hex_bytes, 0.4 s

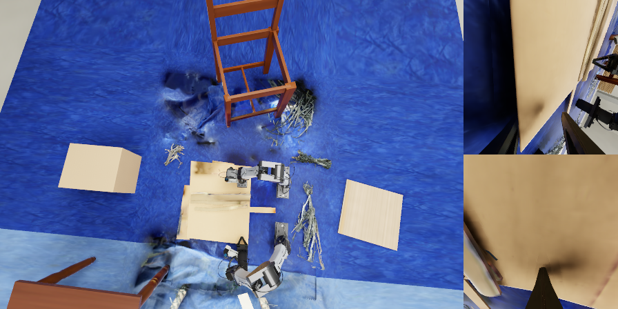R 74 1388 101, 3 98 -22, 4 22 98, 0. L 68 1361 -268, 2 70 72, -2 -71 70, 54. Camera 1403, 0 98 21, 100 0 0

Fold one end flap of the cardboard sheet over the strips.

7F980380A810800800FFF80592A6FD5B19C079A912
